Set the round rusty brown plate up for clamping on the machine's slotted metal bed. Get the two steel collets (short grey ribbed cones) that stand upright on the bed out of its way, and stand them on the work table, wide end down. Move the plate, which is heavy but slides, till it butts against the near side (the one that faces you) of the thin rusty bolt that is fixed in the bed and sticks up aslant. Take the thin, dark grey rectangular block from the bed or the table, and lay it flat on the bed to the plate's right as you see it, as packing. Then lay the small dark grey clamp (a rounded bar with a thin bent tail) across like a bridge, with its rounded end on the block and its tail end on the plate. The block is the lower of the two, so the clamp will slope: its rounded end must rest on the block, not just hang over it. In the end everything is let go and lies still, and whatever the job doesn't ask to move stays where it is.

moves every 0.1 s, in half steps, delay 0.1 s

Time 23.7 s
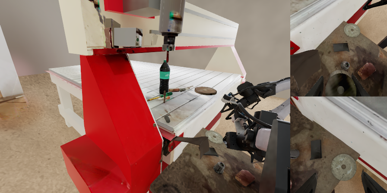C521 R619606446430570514510491599070 L589605375505560580599507489044

R511436541500482511500 L479524497521478503490
R513428556502484513500 L481546491519480506490
R504432534503482514500 L479538494513482509490
R505436532505480513500 L472552504510482510490
R510442542505482510500 L471560511512482508490
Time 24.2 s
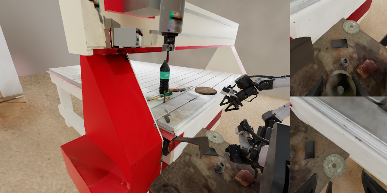C521 R624600457429570511510494599070 L590614372504554584599505491044

R515440557506484511500 L471578511510482510490
R506446538506482514500 L468564505506482514490
R508448538508480512500 L469562507508484512490
R512450546506480511500 L472558512513484509490
R515446563508484512500 L469574512509484511490
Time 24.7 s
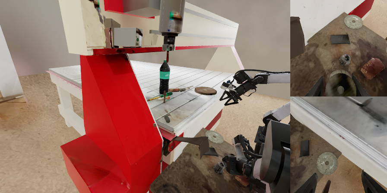C521 R629595471429570510511496599070 L590628374504551586600504493044

R507450542509482514500 L465566506505486515490
R509452544512482514500 L465560508506486514490
R515456552510482512500 L466560513510486512490
R519456567510484512500 L465578511509486514490
R510460548513484512500 L461566504505484515490
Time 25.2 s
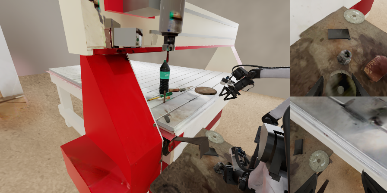C521 R634593484428569508510498599070 L591644374504550587600505492044

R509460549515484514500 L461554504505484515490
R516462556513486512500 L465538511509484511490
R522464573513488512500 L465546511509484511490
R515468552513486512500 L466536513508484512490
R513466553513486512500 L469528515509484511490
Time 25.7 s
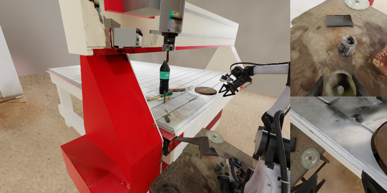C521 R640592497427568508508497600070 L589657372503552585599508492044

R518466560513488512500 L472522521513484509490
R524468577515490511500 L472528521512484508490
R515470555515490511500 L469524515509484511490
R513470556515488511500 L469514515510484510490
R518468563515490511500 L472504518512484508490
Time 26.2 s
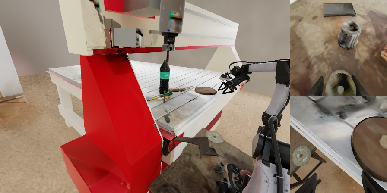C521 R645591509425566507507496600070 L589663372503552585599508492044

R526470578515492511500 L472506518512484508490
R519474559513492509500 L471504517510484510490
R518472557513490509500 L469498515510484510490
R519470564512490511500 L469496515510484510490
R526472581515492511500 L469496515510484510490
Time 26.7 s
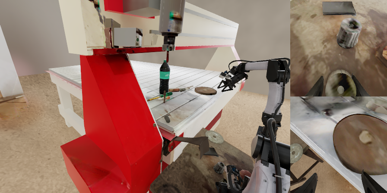C521 R650590524424565507506495600070 L589665373503551586599508492044

R519476562513494509500 L469496515510484510490
R516478556513494509500 L468496514509484508490
R513476553510494510500 L471498511506486508490
R515480557509494508500 L473498508504488507490
R513484550506494508500 L473498508504488507490
